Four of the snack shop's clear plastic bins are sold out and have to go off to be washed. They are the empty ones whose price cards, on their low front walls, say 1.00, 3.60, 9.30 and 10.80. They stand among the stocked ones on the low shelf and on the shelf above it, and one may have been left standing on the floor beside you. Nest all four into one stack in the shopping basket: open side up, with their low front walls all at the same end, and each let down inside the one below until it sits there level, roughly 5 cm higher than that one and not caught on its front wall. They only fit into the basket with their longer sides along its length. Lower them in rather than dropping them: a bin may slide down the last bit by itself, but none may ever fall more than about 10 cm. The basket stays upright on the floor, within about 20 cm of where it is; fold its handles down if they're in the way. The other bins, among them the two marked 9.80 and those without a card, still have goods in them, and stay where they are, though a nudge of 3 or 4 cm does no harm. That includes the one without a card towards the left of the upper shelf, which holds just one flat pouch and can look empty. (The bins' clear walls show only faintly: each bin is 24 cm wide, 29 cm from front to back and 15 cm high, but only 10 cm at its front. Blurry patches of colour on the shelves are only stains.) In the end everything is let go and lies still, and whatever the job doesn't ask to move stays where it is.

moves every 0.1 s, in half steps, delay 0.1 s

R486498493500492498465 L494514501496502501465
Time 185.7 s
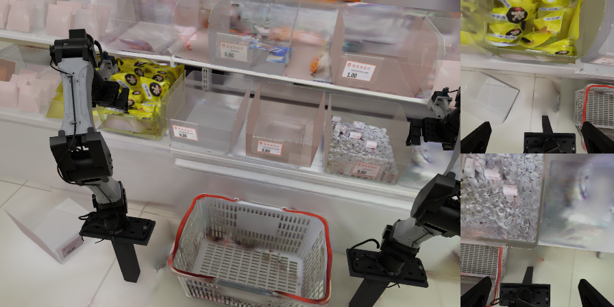C540 R637633421505587548599501489087 L416631453505586550599501489087

R470496487501486496465 L486530501493502504465
R446494480500472492481 L476556504487506505481
R427494473500462490500 L467572502485508508500
R422498474498456490500 L462578503483510508500
R425502481494454491500 L462578503486512510500
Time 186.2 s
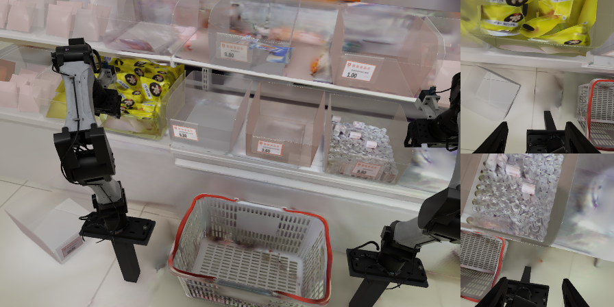C540 R627631419499586551599495510060 L412642453503591542599502488060

R429506495492456494500 L462576505488514509500
R431506505490456492500 L460578504488514509500
R431504513492458492500 L460578504486516510500
R430500517491460490500 L457578502486516510500
R427498520493462489500 L459578500485516508500
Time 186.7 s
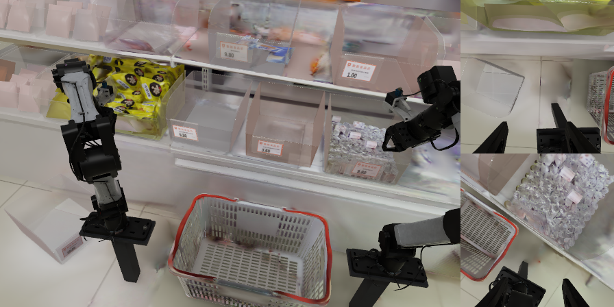C540 R608632421486590542587491548060 L404659453502595531598504481060

R425496523495464489500 L458580496487514507500
R425498523497466486500 L459580494487516507500
R428498524499468486500 L459580492487516507500
R426498526499470486500 L459580492487516507500
R426498526501472485500 L460580489487516507500
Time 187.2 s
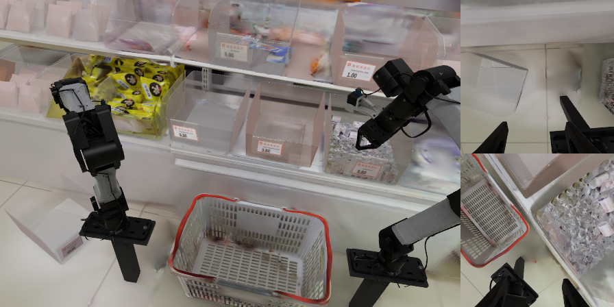C540 R593634425484593532571489569060 L397673452502597523597504475060

R424498527503474487500 L462582487487516507500
R424502527504474484500 L461582485489514507500
R425504529504474484500 L461582485489514507500
R423504531507474486500 L461582483489514507500
R424506535507474486500 L463580482489516507500
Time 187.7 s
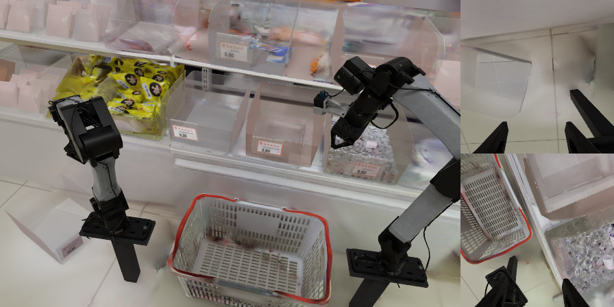C540 R574637430488595527553483583060 L389691449500599515594505467060

R424506535509474485500 L462582479489516505500
R423508538510472483500 L464580478489516507500
R423512539510472483500 L463582476489514507500
R426516543510472483500 L465582476489514507500
R431518546511472485500 L465582474489514507500
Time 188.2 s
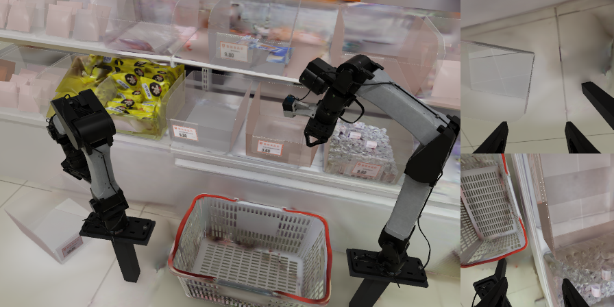C540 R558641438492596529536476590060 L382708445498600508592505460060

R433524547511474485500 L467582473489514507500
R435528547511474487500 L468582471492516508500
R447538546512478489500 L468580471492516508500
R460548545510482491500 L470580468492514508500
R476544537507488494500 L470582470492514508500
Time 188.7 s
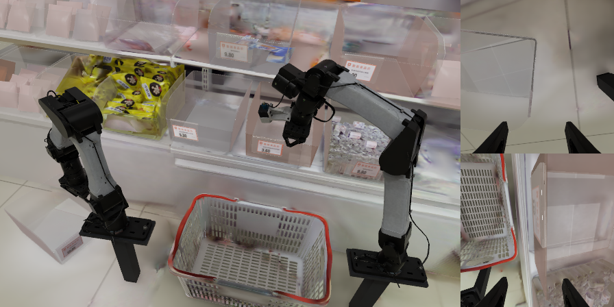C540 R549647445495595532523470593060 L377722441495600503589506455060

R484544529505492497500 L472582470492514508500
R491532521503496497500 L474582469494514508500
R495520514 L475574473494512508500
R499504511 L481556480496510507500
R500504508 L486546487497508505500
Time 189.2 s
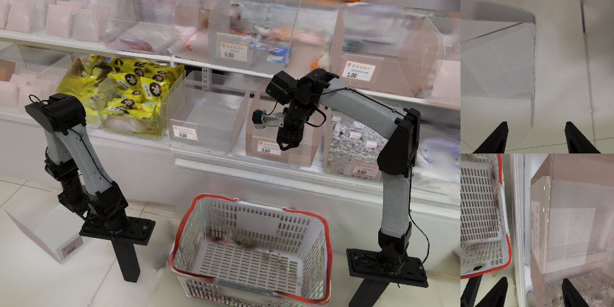C540 R546652448494594533520468593060 L372738436491600499586507449060

R503506505 L493542487499506502500
R503506505 L500542484
R503506505 L504538483
R503506503 L506530484496502499500
R502506501 L509522485
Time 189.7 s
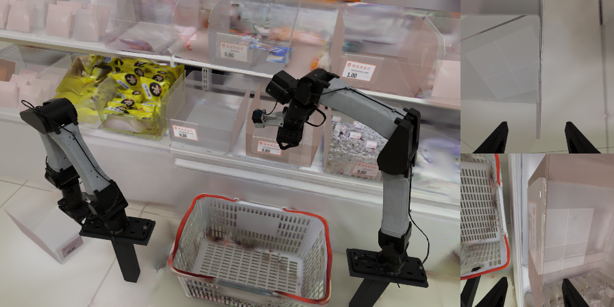C540 R546653448495594534519468593060 L369745436487599501584511447060

R500504500 L511520485495502497500
L513522485494502493500
L517526484494500491500
L517526484494500491500
L513518485494500493500
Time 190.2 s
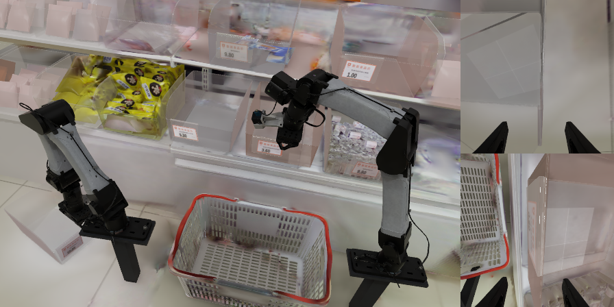C540 R546653449495594534519468593060 L369748435487599500584511446060

L511512487495500495500
L511508487495500495500
L513508486494500493500
L515508484494500493500
L517508484494500493500
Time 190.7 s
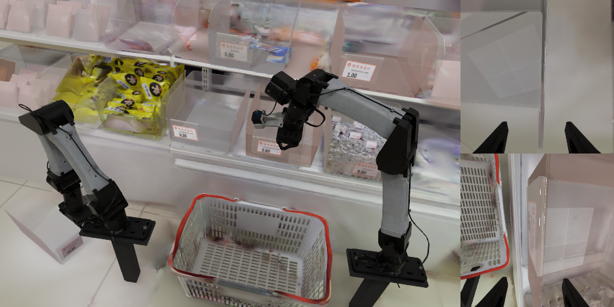C540 R546653449495594534519468593060 L368748436487599500584512446060

L517508484494500493500
L513506486496500493500
L512504489497500495500
L509502494
L506500499
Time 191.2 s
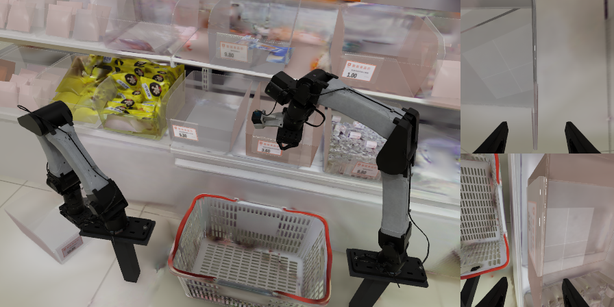C540 R546653449495594534519468593060 L370749434489599498584508446060

hold
hold
hold
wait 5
L497514503
L494530501
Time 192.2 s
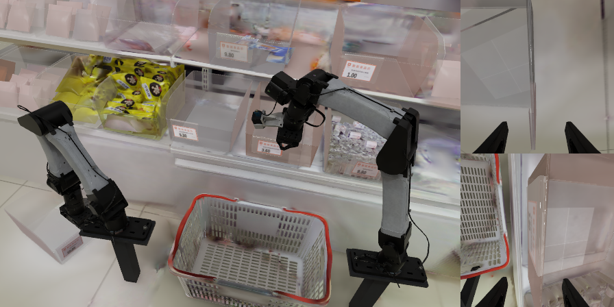C540 R546653449495594534519468593060 L370749433490599498584508446060

L490554502502498500500
L481566507
L472568513506496507465
L466566514506496509465
L469544516506498509460
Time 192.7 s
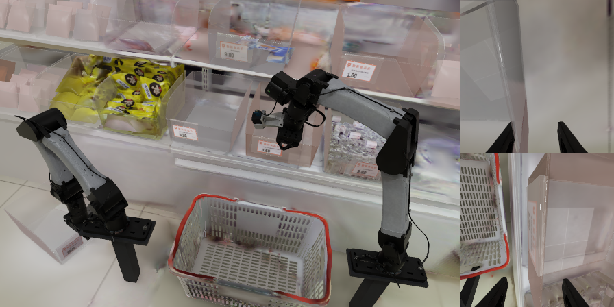C540 R546653449495594534519468593060 L371762432492600496584504447026

L478524510506498507474
L485508506505498505486
L490506502
L496506499
L498506499
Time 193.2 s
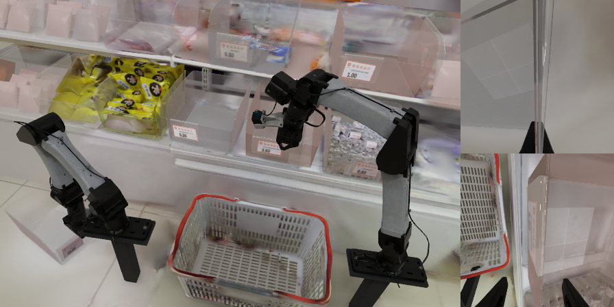C540 R546653449495594534519468593060 L368765434489599498584508447003

L498494490
L496482483
L492466475502498501498
L489450474
L484438477505500505498
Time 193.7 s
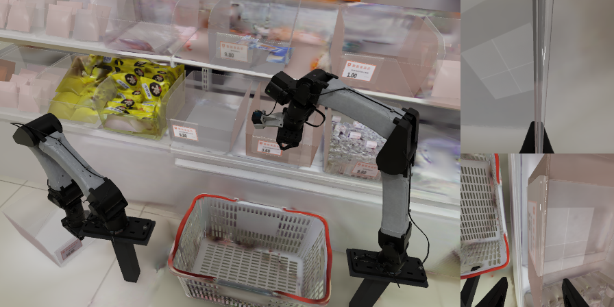C540 R546653449495594534519468593060 L370763429492600496585505448003

L471434484507500511498
L459434492510502514498
L446432499513502518498
L445448509513502518498
L452464516511504518498
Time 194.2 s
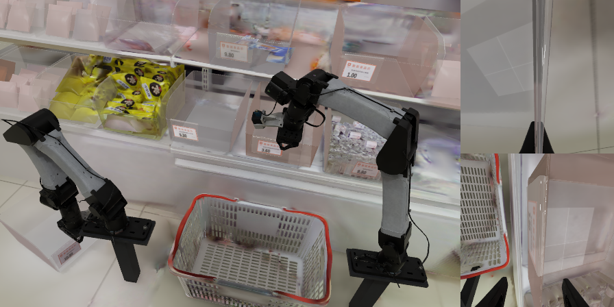C540 R546653449495594534519468593060 L371753421495600495586502449003

L460480522510504514498
L464482521510504514498
L461482524510502514498
L459482525510500516498
L459484525510500516498
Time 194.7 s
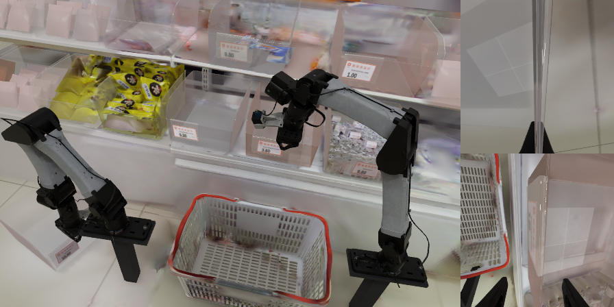C540 R546653449495594534519468593060 L371752422494600496585503447003

L464488519508500515498
L475492514507500511498
L485496508503500505498
L493498504
L497500503
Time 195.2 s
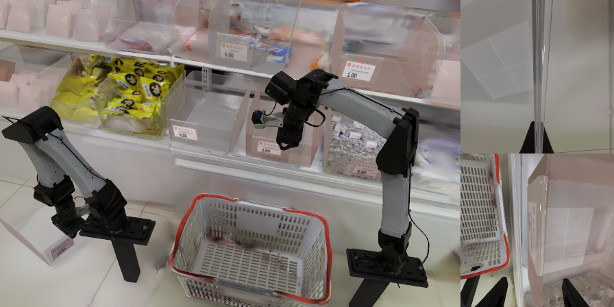C540 R546653449495594534519468593060 L366750424489599500585510448003

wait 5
L502490501500498498498
L505478505498496499498
L518442514497488497498
L532412521496482493498
L548390521494476491498
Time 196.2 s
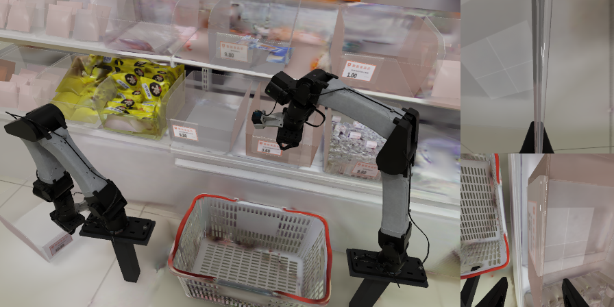C540 R546653449495594534519468593060 L365743428486599501585512449003

L563386513491472488498
L579390501487468482498
L586392491485466481498
L582390488484466483498
L574386490485468489498
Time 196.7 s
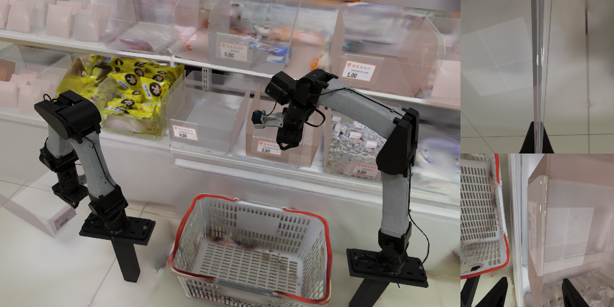C540 R546653449495594534519468593060 L375718436487599503591513460003

L569384489488468493498
L567382488488470495498
L567382481488470495498
L567382479489472497498
L568382475491472498498
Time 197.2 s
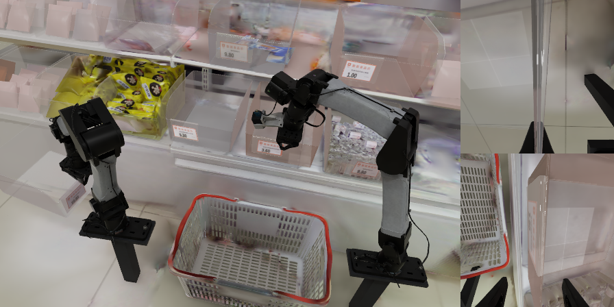C540 R546653449495594534519468593060 L387693441488599506595513470003

L568382473494474499498
L567382471498474500498
L565384472500474502498
L565386472505474503498
L565388472509474502498
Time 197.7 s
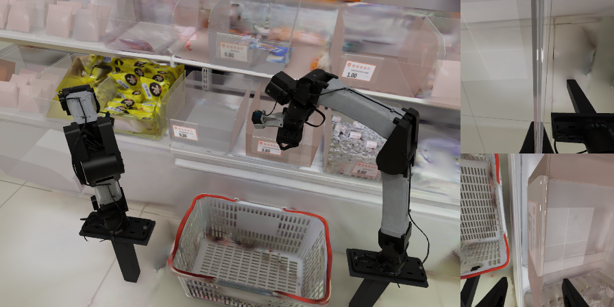C540 R546653449495594534519468593060 L403667442488598516597515480003

L565392472515474501498
L564394474518474500498
L570406483521476493498
L574416492522476490498
L565436498518478489498
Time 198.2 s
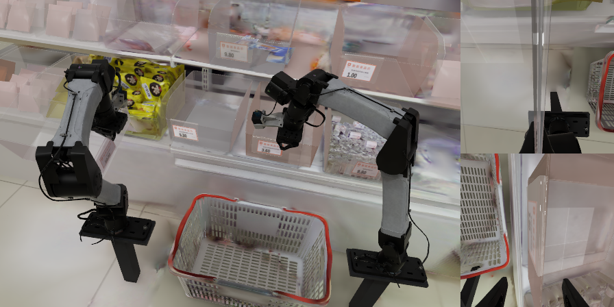C540 R546653449495594534519468593060 L421647442496594533598510484003

L554450503515478492498
L539460509514476497498
L537464509513480501498
L540462511515484502498
L540464513515486502498
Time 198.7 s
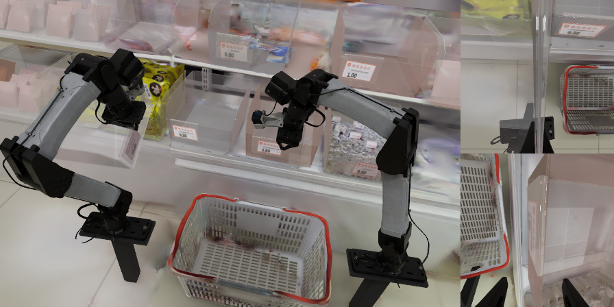C540 R546653449495594534519468593060 L440638439513590542598494481003

L541466508517490504498
L541468506519492503498
L543466506521494503498
L542468502521496503498
L545468499523500503498
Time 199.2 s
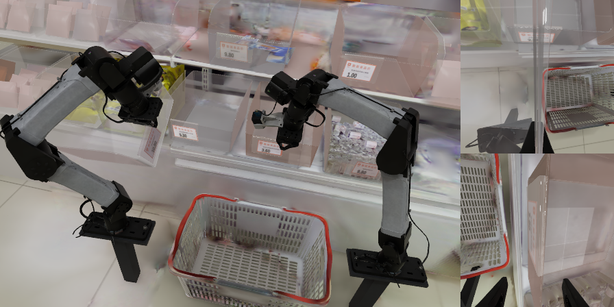C540 R546653449495594534519468593060 L454631434527586543595485472003

L546470495524504504498
L545472491524506504498
L544474487526508504498
L544478485526510504498
L542484479526512506498
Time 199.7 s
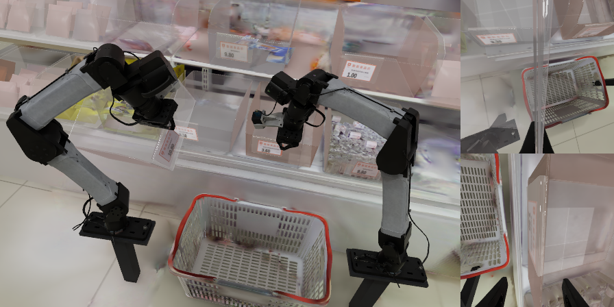C540 R546653449495594534519468593060 L468627424539583539588479456003

L539484476526514506498
L534492469527518508498
L533498467527522510498
L528508464528524512498
L526514463529528516498
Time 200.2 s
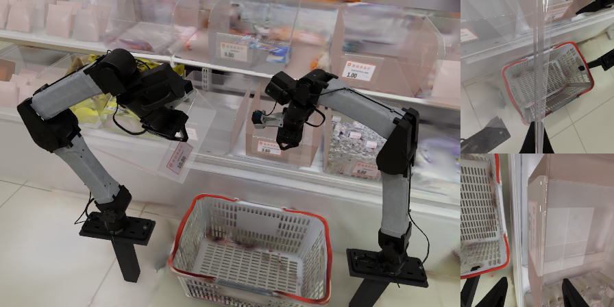C540 R546653449495594534519468593060 L477626409549582530575478438003

L521524460529530518498
L517532459530532521498
L508544459531536525498
L502552458532538529498
L495560456530542532498
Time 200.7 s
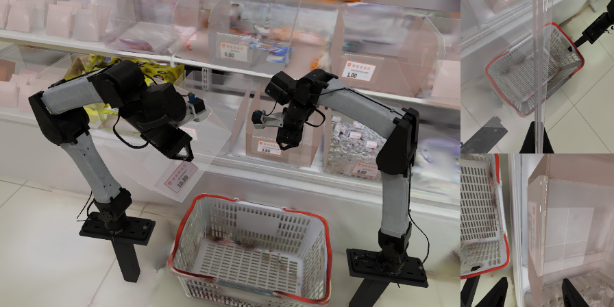C540 R546653449495594534519468593060 L480631394551584520559483421003

L490564453529544534498
L485568456529546534498
L481572457531546536498
L476574463531548536498
L473576465531548536498
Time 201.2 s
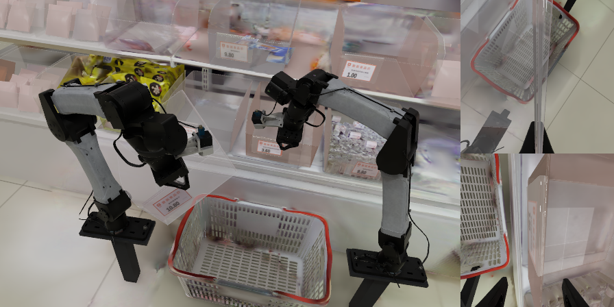C540 R546653449495594534519468593060 L477642378540591508532494405003

L471576474531550536498
L470576479531550534498
L471576484531552534498
L472576488530554532498
L477574497530554530498
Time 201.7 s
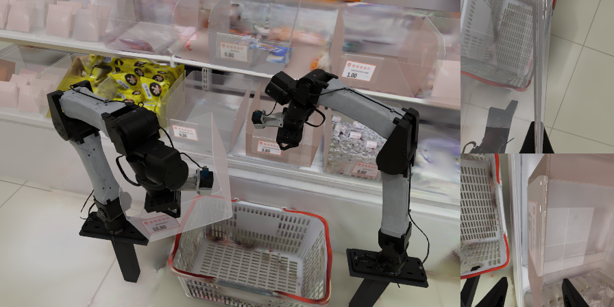C540 R546653449495594534519468593060 L473653369527596501505500400003

L481574505529556528498
L487570515531558525498
L493568522530558523498
L502564533528560522498
L508562541526560520498
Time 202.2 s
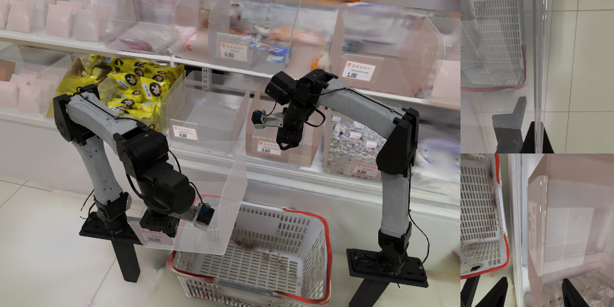C540 R546653449495594534519468593060 L471664365515599498472502404003

L514558550525560519498
L515558554525562517498
L518556557525564517498
L521554561522566515498
L526552566522566513498
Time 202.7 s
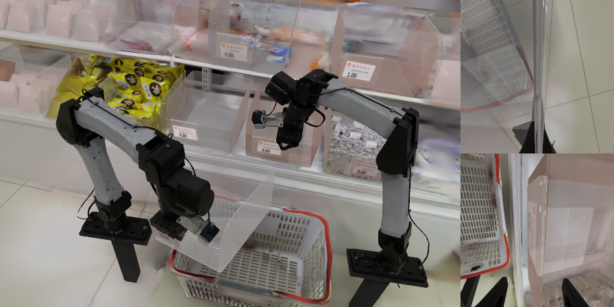C540 R546653449495594534519468593060 L475673372506600497439501420003

L529550569519568512498
L532548572519568512498
L535546574517568510498
L535544576516570508498
L538542579516570506498
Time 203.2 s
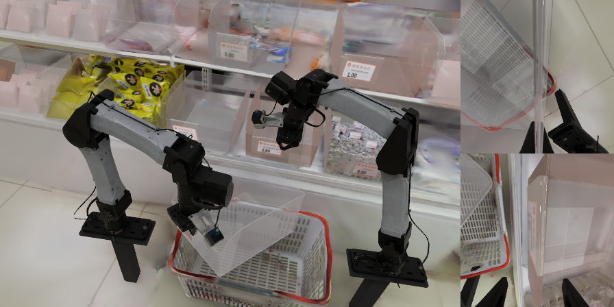C540 R546653449495594534519468593060 L482679382503600497418501443003

L541538583517570504498
L545536584517568502498
L550534587516568498498
L554530588517566496498
L558530587517564494498
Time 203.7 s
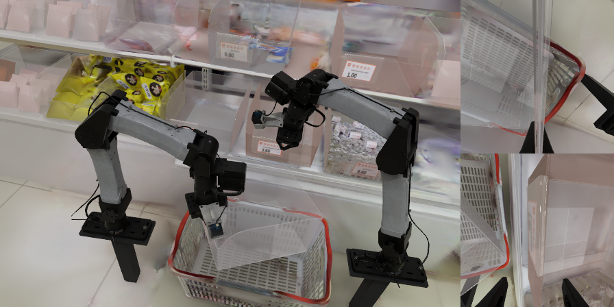C540 R546653449495594534519468593060 L492685397503600499402503479003

L562528584517562492498
L560536576515556492498
L557538566512550491498
L552538553510542491498
L545536542508536492498
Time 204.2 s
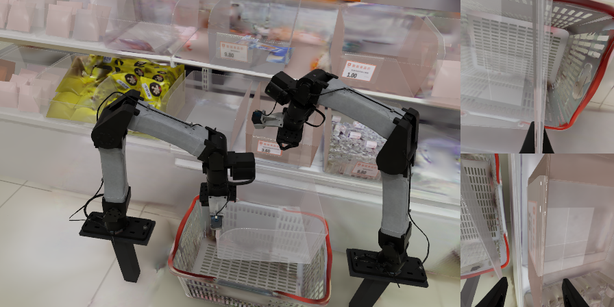C540 R546653449495594534519468593060 L500692409508600502400508505003

L532528531507526494498
L520530522506518499498
L510532516504510501498
L505538513505506503498
L499540513503504505498
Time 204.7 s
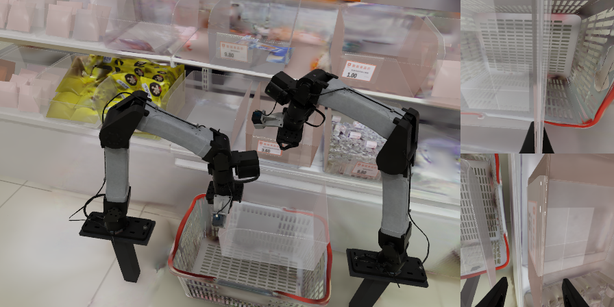C540 R546653449495594534519468593060 L505695412513599503402512517003

L499538513503502505498
L499536513
L501534512503502503498
L499532513
L499526511
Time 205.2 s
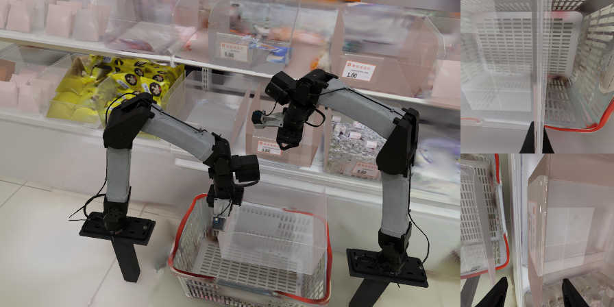C540 R546653449495594534519468593060 L505699412513599503403512519003

L496522509
L496518509
L494518508
L494518508501498506498
L494518508501498506498
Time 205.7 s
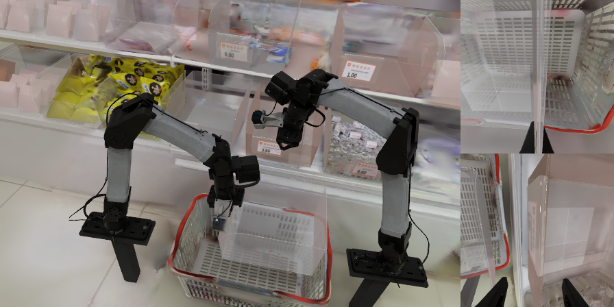C540 R546653449495594534519468593060 L506699413514599504403513519003

L494516508
L493510506
L497504503
hold
hold
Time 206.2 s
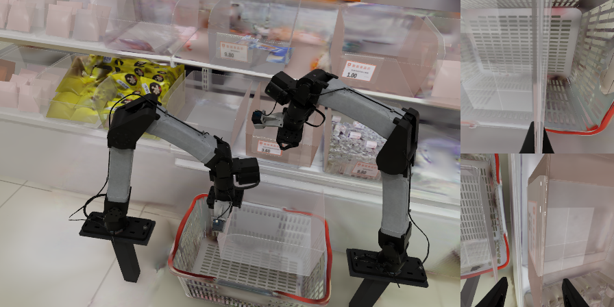C540 R546653449495594534519468593060 L505702414511599504402510519003

hold
L501510496
L502520491501500504498
L502540491
L501556494
L501572494
L502580493
L509574494
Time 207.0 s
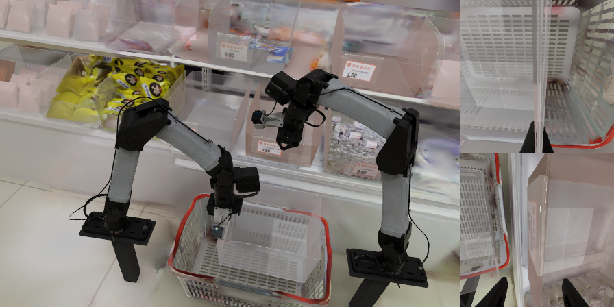C540 R546653449495594534519468593060 L503713414507600505402506519003

L513576495501498494498
L517576496502498491498
L517574496502498491498
L515578494501500494498
L515580494501500494498
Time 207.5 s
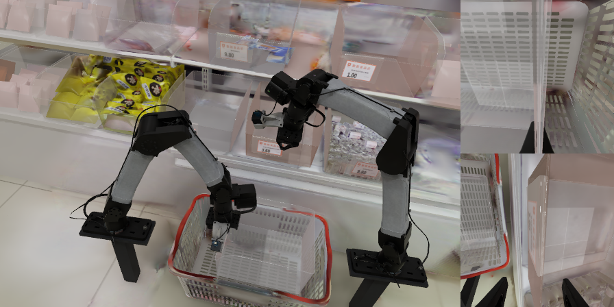C540 R546653449495594534519468593060 L503731414507600505402506519003

L515570494500500492498
L513574493501500494498
L511576493501500494498
L513562495501500494498
L511560495
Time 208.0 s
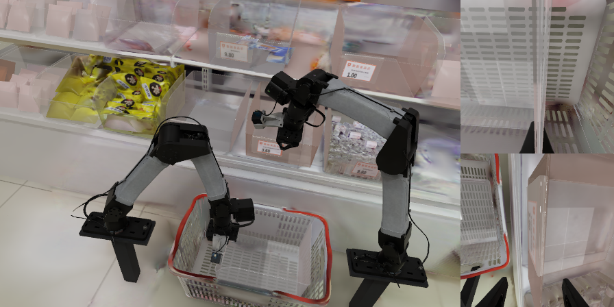C540 R546653449495594534519468593060 L503747414507600505402506519003

L513554495501498494498
L517546494501498494498
L515544494
L517534496
L519530495501498494498
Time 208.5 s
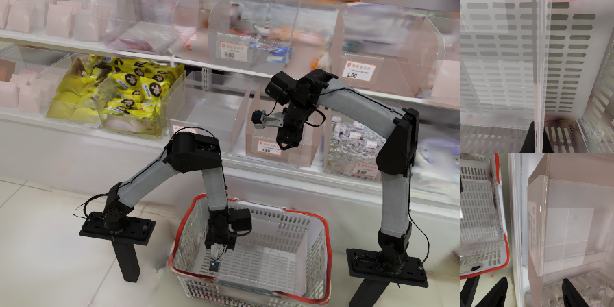C540 R546653449495594534519468593060 L503756414508600505402507519003

L517526496
L513524495
L511520493
L509518494
L509516494
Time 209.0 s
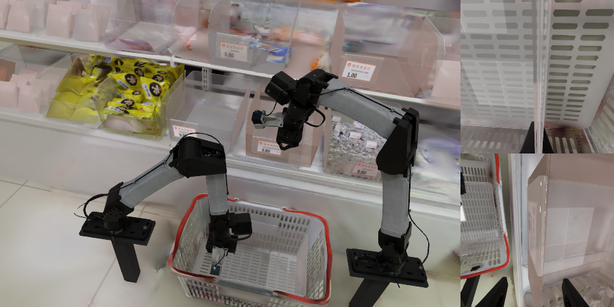C540 R546653449495594534519468593060 L503760414509599505402508519003

L509518494
L507516494
L507510494
L505506495
L507502494
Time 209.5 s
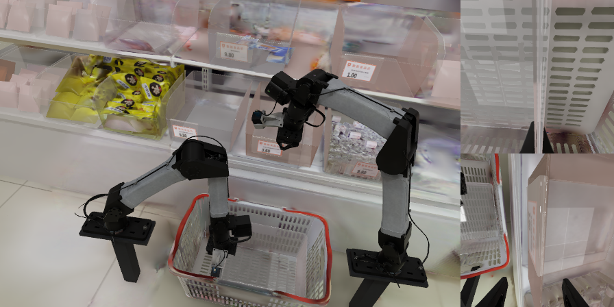C540 R546653449495594534519468593060 L504762414509599505402508519003

L505502495
L504502493
L502502493
L503502495
L501502496
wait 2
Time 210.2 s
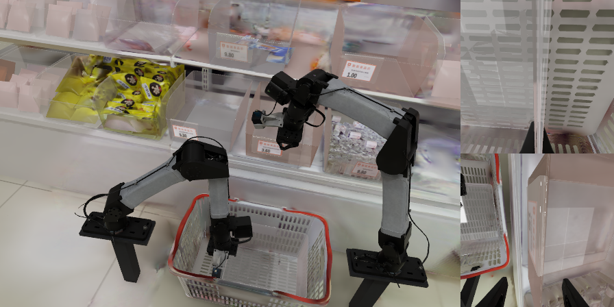C540 R546653449495594534519468593060 L504763413510599506402509518003

hold
R501512504 L500500500498500500540
R500524508 L500500500498500500540
R500544516 L492500500499500502530
R497554523500502500500 L470502497499502511500
R496554528 L463488499499502513500
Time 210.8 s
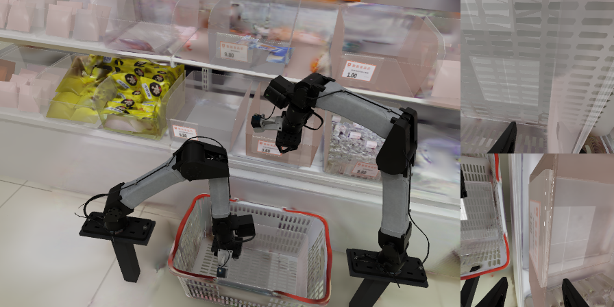C540 R547659450498595532519469593060 L509762413516599506403514518044

R493552529503504505500 L465472498499502511500
R488538509495502505483 L467442500499502511500
R485522489487502507483 L478414501499502506500
R481510474482500509474 L484398504499500504515
R483508463476500510483 L478400503499500506515
